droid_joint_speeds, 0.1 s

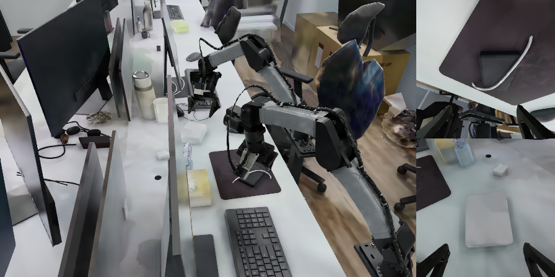R joints -42 135 105 -76 -53 -109, 387 -478 77, 41 70 -58, 86 -51 -1, 93. L joints -54 138 128 -78 18 -97, 238 -105 83, -23 -20 -95, 68 -73 -1, 80. Camera 541 742 801, -13 -81 -57, -99 15 0

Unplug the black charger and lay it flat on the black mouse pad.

done
